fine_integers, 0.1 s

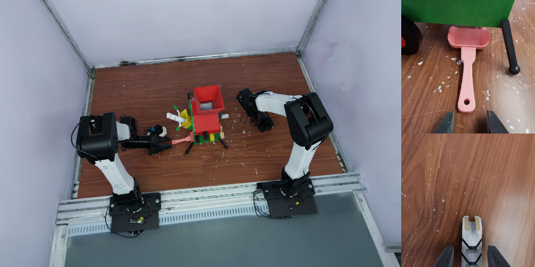R 285 -281 26, 9 -50 -86, -96 -28 6, 31. L 247 169 14, 8 -89 -45, -99 -11 4, 30. Camera -199 45 936, 46 -2 -89, -9 -100 -2
28549,-28086,2592,21927,-16096,5466,3126,24675,16893,1388,16494,-14394,9773,3044

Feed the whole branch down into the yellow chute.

28557,-28421,4719,22896,-14088,5710,3186,24205,18884,5805,16975,-15143,10470,2949
